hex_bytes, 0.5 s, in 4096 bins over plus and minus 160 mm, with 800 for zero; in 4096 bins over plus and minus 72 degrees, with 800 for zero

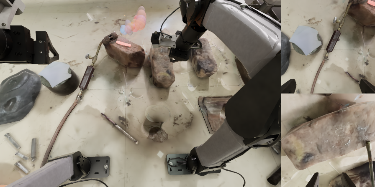R 148 410 361, -8 97 24, 26 -21 94, 34. L -263 251 219, -2 89 46, 100 1 3, 92. Camera 555, 2 91 42, 100 -2 0

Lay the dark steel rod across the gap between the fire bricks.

A122018368A17C193B933800800800800800800000
